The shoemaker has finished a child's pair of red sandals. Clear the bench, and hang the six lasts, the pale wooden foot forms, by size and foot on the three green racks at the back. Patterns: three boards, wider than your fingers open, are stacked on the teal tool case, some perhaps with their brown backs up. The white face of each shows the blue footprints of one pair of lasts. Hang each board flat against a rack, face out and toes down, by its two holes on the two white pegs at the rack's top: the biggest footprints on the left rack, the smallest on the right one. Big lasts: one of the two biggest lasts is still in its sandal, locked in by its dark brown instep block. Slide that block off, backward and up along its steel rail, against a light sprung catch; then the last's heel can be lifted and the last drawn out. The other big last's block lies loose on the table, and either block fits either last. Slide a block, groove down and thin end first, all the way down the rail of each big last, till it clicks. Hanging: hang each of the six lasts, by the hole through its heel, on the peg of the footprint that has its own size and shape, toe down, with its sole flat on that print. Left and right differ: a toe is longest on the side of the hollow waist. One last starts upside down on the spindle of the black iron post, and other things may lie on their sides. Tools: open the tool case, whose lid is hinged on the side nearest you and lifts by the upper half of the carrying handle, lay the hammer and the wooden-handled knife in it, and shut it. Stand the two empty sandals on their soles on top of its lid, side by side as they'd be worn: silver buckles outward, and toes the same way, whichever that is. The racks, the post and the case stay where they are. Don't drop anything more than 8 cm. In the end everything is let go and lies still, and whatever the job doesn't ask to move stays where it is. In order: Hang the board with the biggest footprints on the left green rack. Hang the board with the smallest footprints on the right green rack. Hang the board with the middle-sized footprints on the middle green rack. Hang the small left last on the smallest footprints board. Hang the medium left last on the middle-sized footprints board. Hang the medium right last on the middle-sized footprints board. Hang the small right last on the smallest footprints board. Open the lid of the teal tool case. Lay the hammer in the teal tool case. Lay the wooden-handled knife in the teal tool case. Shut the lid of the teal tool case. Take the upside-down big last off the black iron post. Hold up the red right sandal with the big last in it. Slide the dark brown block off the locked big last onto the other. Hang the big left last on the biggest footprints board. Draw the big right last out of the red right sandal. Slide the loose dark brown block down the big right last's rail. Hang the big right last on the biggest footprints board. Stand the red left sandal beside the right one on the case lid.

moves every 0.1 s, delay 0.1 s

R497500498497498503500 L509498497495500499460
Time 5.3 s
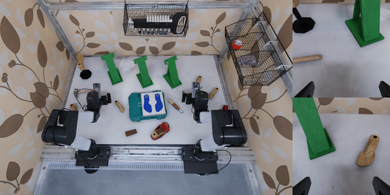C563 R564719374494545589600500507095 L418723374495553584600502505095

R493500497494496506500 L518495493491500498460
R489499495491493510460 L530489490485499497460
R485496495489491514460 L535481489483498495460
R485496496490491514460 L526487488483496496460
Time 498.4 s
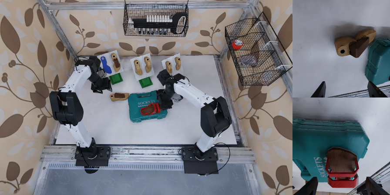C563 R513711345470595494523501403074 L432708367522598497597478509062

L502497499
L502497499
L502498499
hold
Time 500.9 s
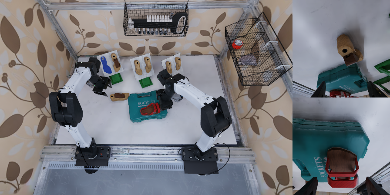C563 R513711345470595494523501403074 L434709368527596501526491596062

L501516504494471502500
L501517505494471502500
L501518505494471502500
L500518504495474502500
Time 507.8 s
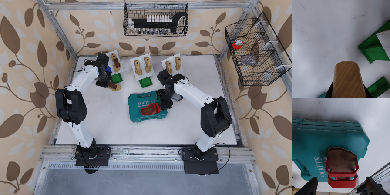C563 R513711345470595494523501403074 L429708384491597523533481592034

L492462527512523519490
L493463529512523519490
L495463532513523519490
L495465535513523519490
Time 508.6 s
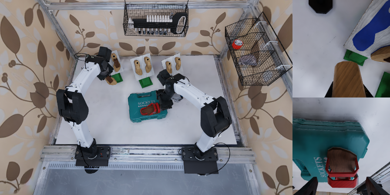C563 R513711345470595494523501403074 L427698396477588542574487566034

L498468543515523518490
L498470535513517514490
L497472533513514512490
L496474532513513512490
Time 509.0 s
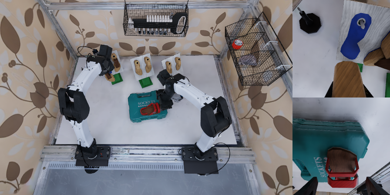C563 R513711345470595494523501403074 L427696403475582551586495550034

L496475529512510509490
L495479527511507507490
L494483524510504504490
L494484523509502503490
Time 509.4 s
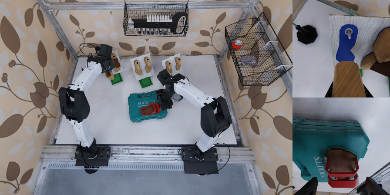C563 R513711345470595494523501403074 L428695407476579556591498542034

L492484522509501502490
L492483522509501502490
L492481523510500501490
L492480524510500501490
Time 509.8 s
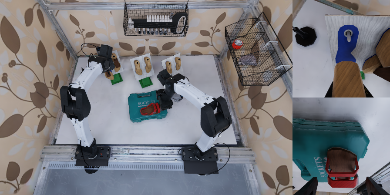C563 R513711345470595494523501403074 L427698409475580555591500541034

L494478523510500500490
L495476521510500500490
L496475518510500500490
L496475517510501500490
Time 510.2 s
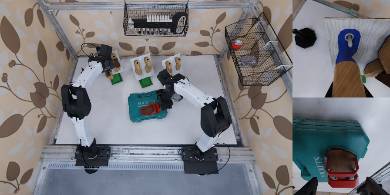C563 R513711345470595494523501403074 L426699410475579555591500541034

L496476517510501500490
L496476517510501500490
L497478514509500500490
L499483510507500500490
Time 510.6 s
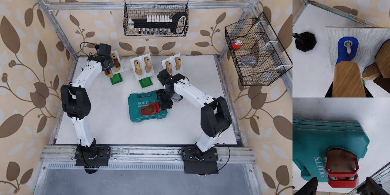C563 R513711345470595494523501403074 L425695414475576560591498541034

L500490505504500500490
L500494501
L499496499
L499496499
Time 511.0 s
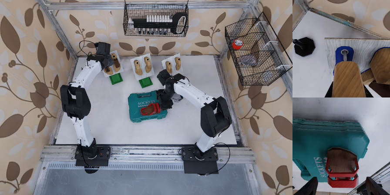C563 R513711345470595494523501403074 L425694415475574562591497541034

L499497499
L499497499
L499497499
L499497499
L500497499
L500497499
L500497499
L500497499
L500497499
L500498499
L500498499
L500498499
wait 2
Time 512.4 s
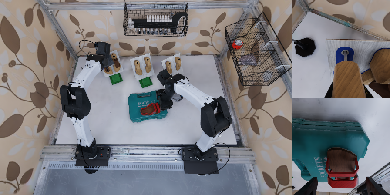C563 R513711345470595494523501403074 L425693415475574562591497541034

hold
hold
L499504501497501500490
L498506503495502500490
L498508504494503500490
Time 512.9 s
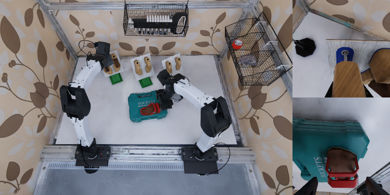C563 R513711345470595494523501403074 L425691415475574563591496541034

L498514504493504500490
L500525502491504501490
L502530500490504501490
L503531500491503500490
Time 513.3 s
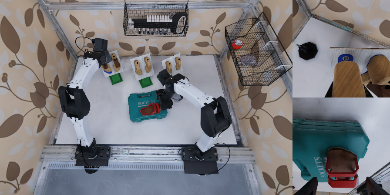C563 R513711345470595494523501403074 L424688416475573563592497540034

L504528501492503500490
L503525502493503500490
L503525502493502500490
L503525502493502500490
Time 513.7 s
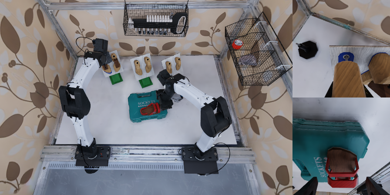C563 R513711345470595494523501403074 L424689416476575562592497539034

L502522501494502500490
L502515499496502500490
L500504499
hold
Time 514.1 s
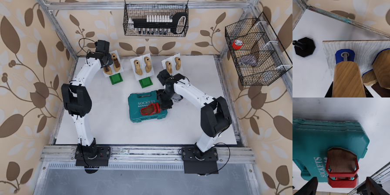C563 R513711345470595494523501403074 L425695416477578558593499537034

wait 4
L499501501
L499503503
L498505505502499501490
L498506506
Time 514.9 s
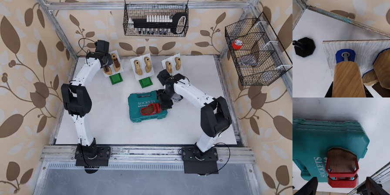C563 R513711345470595494523501403074 L424695417477578558593499537034

L498506506
L498504505
L498504504
L499505503
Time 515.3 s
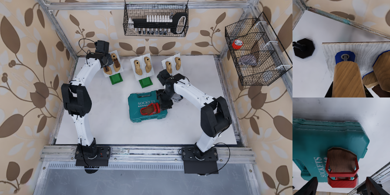C563 R513711345470595494523501403074 L424695417477577559593499537034

L498505503
L498505502
L498505502
L499503501
